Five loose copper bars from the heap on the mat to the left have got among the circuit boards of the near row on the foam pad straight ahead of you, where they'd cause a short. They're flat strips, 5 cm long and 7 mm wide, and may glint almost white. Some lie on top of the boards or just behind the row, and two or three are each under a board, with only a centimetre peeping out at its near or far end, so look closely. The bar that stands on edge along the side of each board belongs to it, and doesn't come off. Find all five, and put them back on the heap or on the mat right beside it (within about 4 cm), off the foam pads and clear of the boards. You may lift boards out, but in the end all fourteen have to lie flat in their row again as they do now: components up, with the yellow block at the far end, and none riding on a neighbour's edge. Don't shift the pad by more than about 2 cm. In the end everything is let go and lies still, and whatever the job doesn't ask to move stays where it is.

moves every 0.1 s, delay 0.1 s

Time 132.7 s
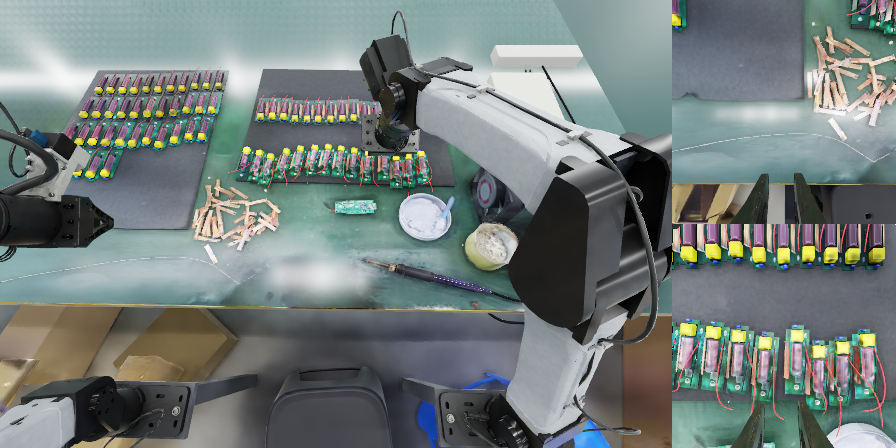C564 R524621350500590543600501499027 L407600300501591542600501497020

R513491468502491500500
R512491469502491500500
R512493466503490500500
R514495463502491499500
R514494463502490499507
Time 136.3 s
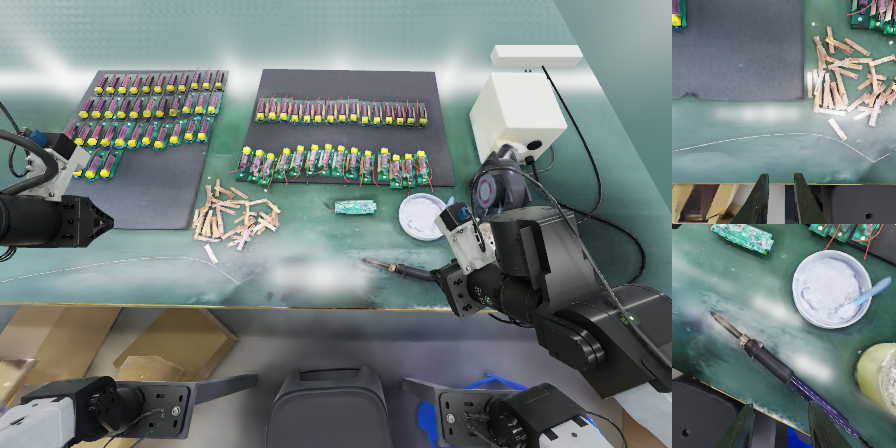C564 R544619286478586546590500544041 L407600300501591542600501497020

hold
hold
hold
hold
hold
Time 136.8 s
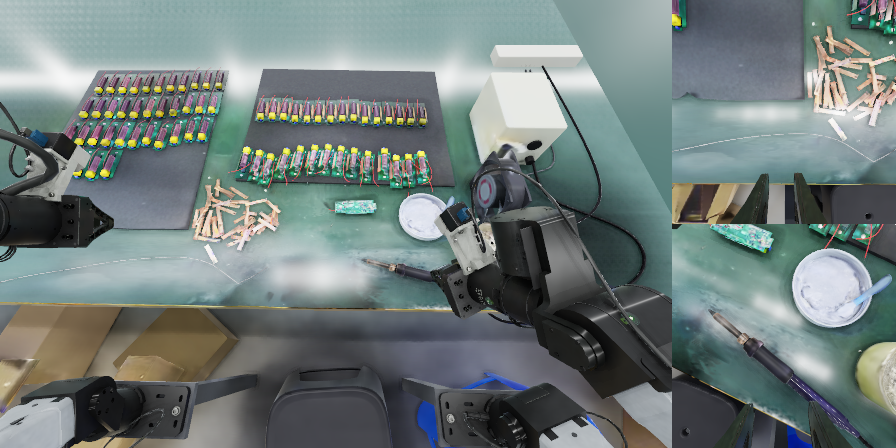C564 R544619286478586546590500544041 L407600300501591542600501497020

hold
hold
hold
hold
hold
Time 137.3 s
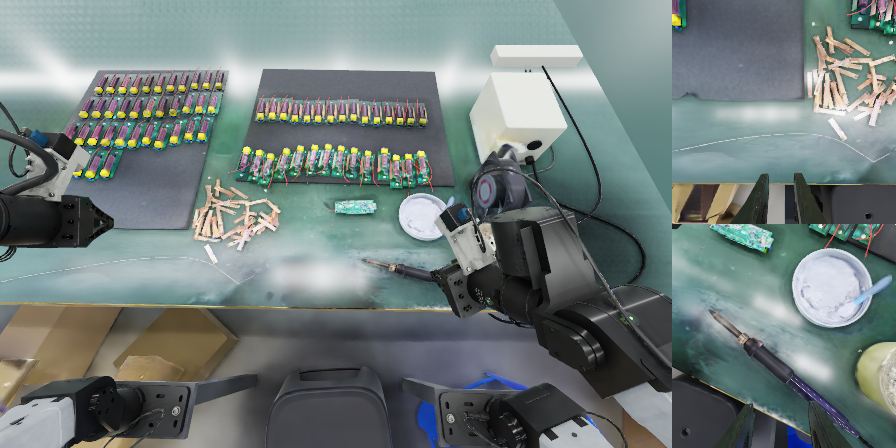C564 R544620286478586546590500544041 L407600300501591542600501497020

hold
hold
hold
hold
hold
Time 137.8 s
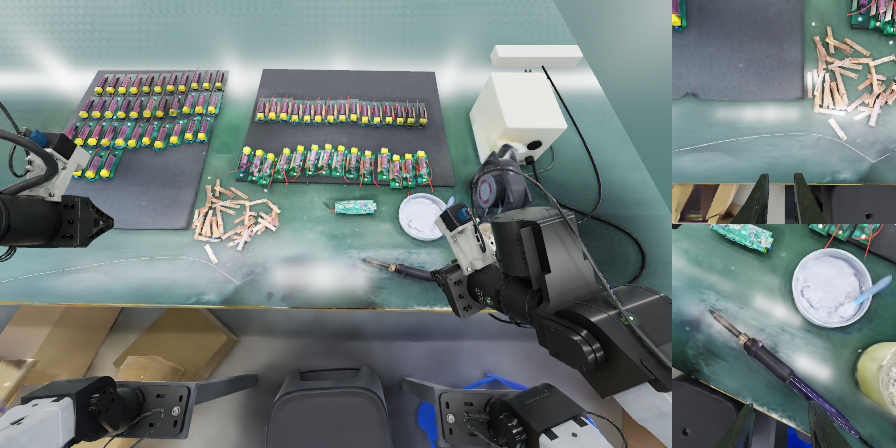C564 R544620286478586546590500544041 L407600300501591542600501497020

done
